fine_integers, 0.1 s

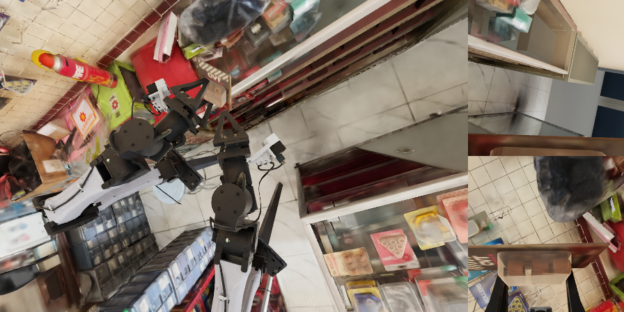R 326 98 270, 50 82 -28, -46 -2 -89, 91. L 351 191 269, 89 9 -44, 44 4 90, 65. Camera 403 -31 669, -28 17 -95, 63 -71 -31
32619,9805,27044,-16566,8407,-1052,9072,35062,19077,26923,14728,16233,10138,6455

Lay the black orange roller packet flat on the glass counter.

34956,12714,26803,-16163,8445,-1234,9176,35064,19095,26921,14726,16238,10141,5450
